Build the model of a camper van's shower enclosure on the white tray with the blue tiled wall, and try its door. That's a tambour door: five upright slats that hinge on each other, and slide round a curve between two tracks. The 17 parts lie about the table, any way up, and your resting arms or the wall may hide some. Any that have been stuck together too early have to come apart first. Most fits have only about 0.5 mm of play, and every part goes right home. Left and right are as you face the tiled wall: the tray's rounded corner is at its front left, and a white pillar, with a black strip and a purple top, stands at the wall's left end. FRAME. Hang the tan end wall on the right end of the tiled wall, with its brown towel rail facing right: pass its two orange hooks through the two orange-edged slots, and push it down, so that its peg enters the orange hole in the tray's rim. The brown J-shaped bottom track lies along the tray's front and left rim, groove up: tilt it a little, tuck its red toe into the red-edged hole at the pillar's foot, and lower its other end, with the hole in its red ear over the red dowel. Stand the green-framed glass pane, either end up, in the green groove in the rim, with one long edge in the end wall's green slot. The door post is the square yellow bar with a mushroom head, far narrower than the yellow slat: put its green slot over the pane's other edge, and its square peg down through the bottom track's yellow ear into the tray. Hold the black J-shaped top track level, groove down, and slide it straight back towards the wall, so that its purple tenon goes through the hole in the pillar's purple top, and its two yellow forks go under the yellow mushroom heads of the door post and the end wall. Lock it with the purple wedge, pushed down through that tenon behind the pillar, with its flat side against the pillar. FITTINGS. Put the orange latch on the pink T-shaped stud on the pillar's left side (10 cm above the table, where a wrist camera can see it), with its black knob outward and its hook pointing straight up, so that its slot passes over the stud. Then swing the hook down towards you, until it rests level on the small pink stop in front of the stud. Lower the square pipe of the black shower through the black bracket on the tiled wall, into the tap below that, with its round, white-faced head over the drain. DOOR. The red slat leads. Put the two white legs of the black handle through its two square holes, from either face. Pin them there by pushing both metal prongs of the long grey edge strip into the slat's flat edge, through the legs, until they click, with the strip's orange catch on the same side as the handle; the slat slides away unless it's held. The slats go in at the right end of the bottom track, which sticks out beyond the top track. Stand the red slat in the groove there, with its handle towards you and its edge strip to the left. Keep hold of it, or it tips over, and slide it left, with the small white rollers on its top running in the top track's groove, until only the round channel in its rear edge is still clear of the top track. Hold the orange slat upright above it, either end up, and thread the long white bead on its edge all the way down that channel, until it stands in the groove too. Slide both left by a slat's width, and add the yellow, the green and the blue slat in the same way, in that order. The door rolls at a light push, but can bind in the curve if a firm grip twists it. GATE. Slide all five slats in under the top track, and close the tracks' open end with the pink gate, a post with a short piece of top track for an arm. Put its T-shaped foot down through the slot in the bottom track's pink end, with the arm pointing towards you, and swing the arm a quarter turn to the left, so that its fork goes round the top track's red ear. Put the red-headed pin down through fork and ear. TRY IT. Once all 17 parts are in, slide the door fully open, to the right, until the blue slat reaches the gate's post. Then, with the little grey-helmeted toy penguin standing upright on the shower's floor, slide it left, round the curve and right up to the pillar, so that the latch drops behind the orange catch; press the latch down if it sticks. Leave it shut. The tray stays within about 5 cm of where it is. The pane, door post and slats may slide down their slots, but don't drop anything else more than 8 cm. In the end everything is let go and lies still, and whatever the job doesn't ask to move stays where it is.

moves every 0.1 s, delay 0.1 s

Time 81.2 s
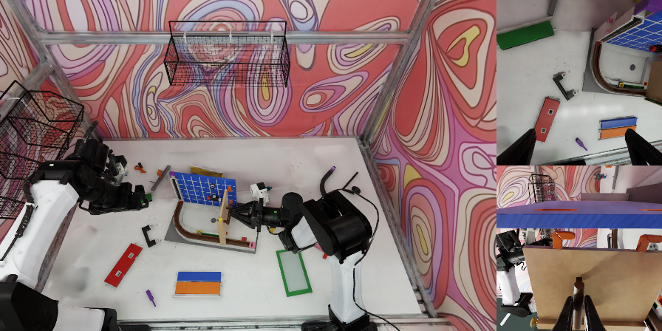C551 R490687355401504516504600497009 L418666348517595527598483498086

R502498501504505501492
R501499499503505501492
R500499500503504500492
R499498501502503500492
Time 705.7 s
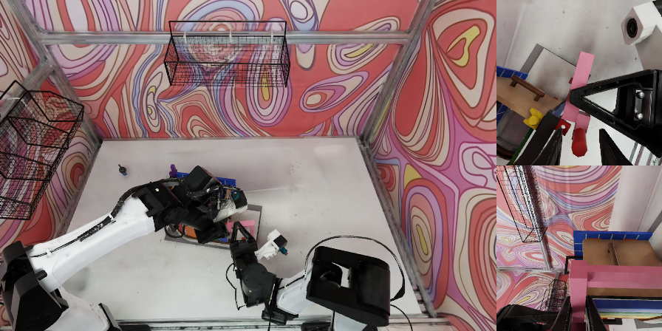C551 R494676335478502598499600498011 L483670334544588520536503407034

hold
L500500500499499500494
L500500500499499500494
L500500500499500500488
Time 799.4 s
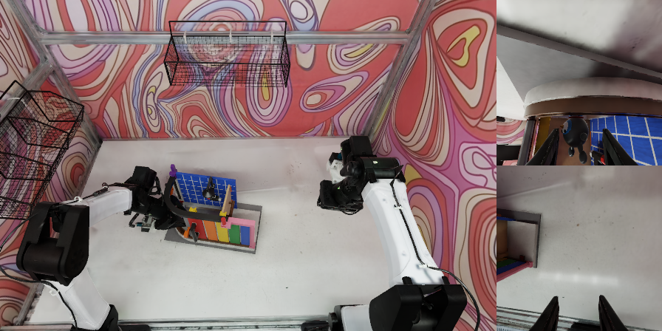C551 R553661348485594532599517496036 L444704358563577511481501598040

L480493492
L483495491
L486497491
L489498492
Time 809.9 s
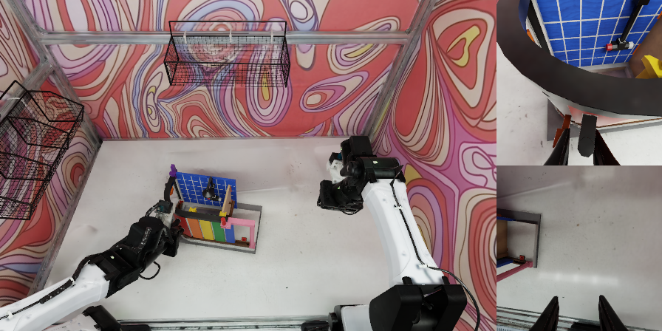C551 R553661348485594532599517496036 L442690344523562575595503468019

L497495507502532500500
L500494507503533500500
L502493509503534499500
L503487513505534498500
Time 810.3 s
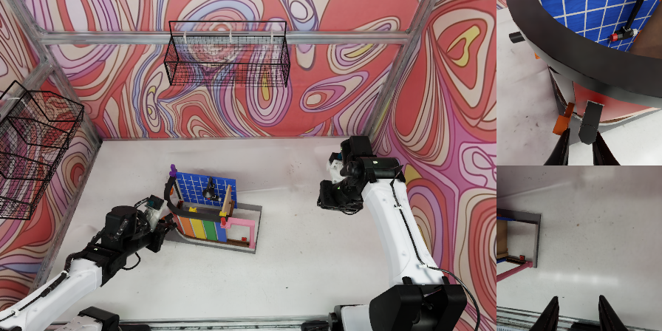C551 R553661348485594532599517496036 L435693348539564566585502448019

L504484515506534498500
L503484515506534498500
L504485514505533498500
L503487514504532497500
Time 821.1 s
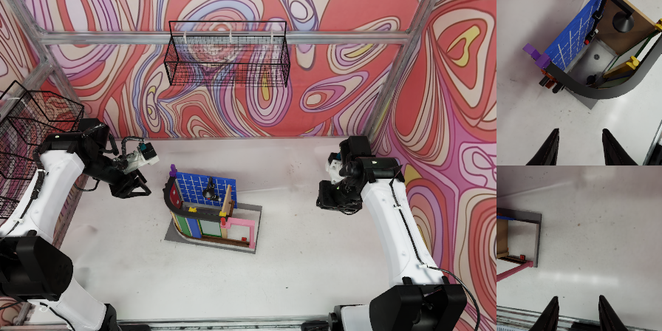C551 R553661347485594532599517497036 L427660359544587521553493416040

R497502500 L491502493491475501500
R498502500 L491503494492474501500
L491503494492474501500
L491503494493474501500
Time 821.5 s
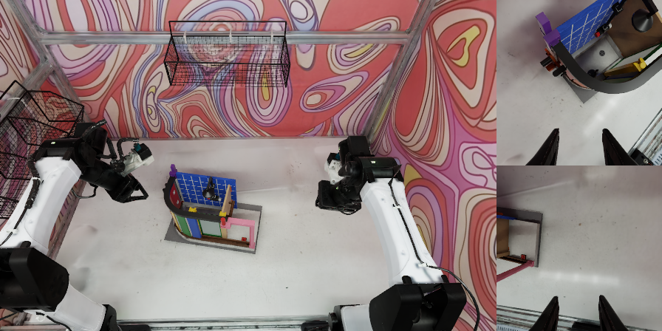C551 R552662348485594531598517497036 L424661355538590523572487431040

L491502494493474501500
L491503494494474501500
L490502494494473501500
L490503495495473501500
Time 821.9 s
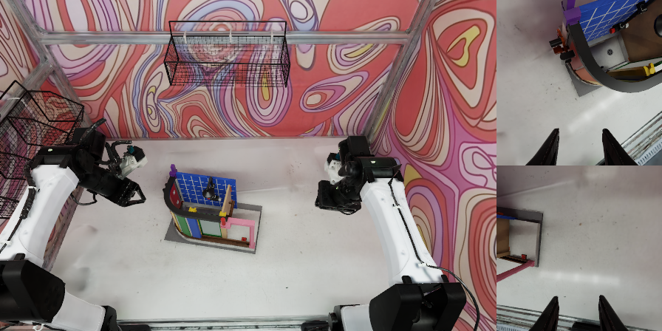C551 R552662347484594531598517497036 L422662352531592524586483451040

L490502495495473501500
L493502498497480501500
L493501499497482501500
L493502500498482500500
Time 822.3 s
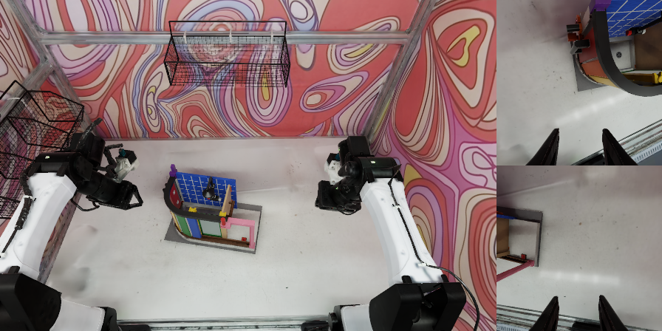C551 R552662347484594531598517497036 L420662349526593526594482471040

L493502499498483500500
L492502498498482501500
L492500498499481501500
L492501498499482501500
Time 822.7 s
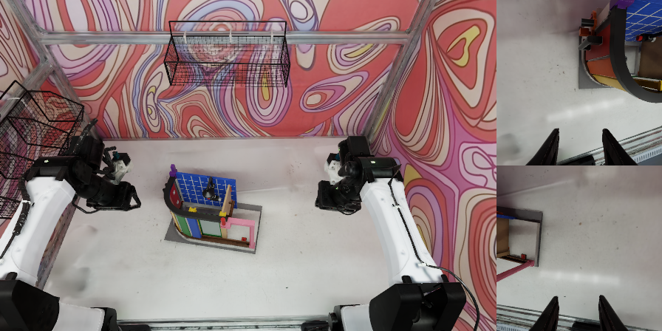C551 R552662347484594531598517497036 L418663347522594526597481487040

L494501500500487501500
L496500503501492501500
L497500505501495501500
L498500505501497501500
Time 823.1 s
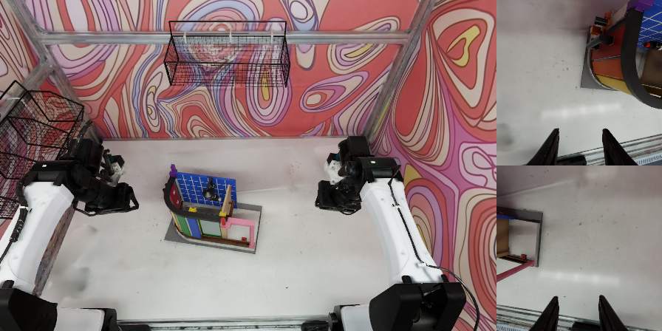C551 R552662347484594531598517497036 L417664346519594527598481497040

L498500504
L498500504
L498500504
L499500503
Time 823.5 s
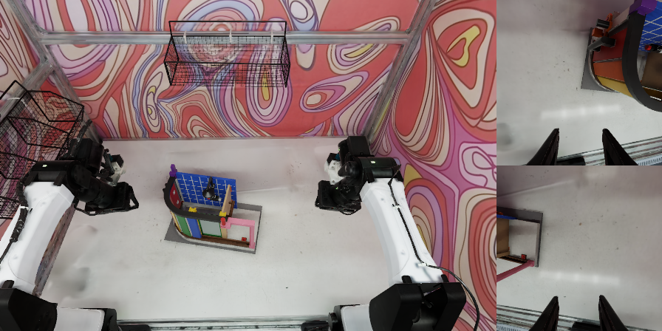C551 R552662347484594531598517497036 L417663347518594528598482498040

L499500502
hold
hold
hold
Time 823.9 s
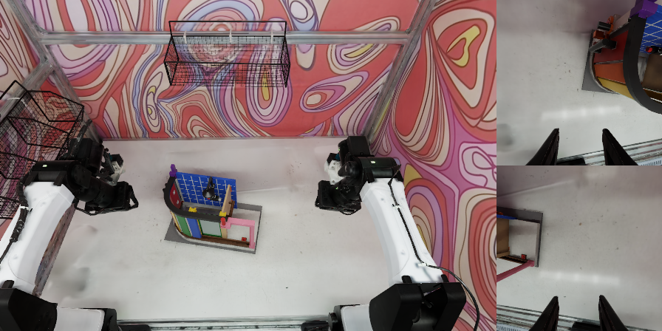C551 R552662347484594531598517497036 L417663347518594529598482499040

hold
hold
hold
hold
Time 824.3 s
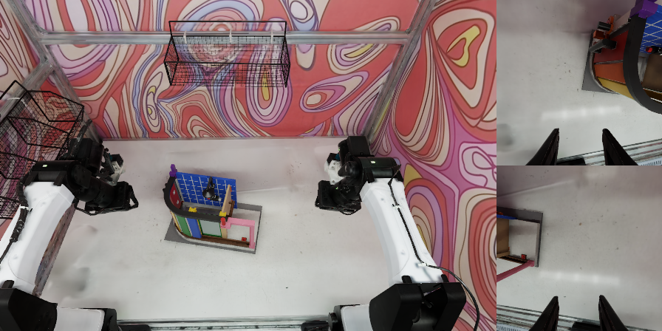C551 R552662347484594531598517497036 L417663347518594529598482499040

hold
hold
hold
hold
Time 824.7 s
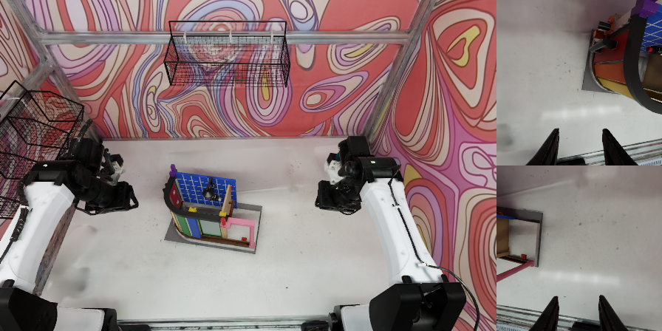C551 R552662347484594531598517497036 L417664347518594528598482499040

hold
hold
hold
hold
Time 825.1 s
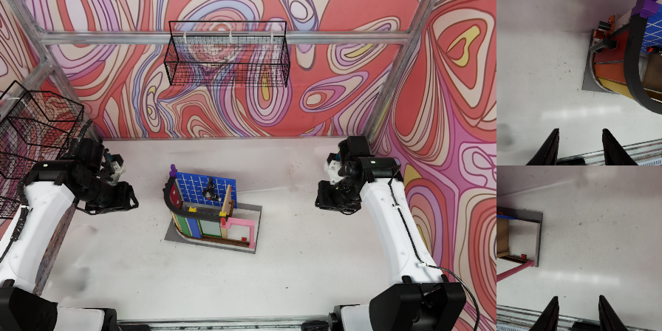C551 R552662347484594531598517497036 L417664347518594528598482499040

done
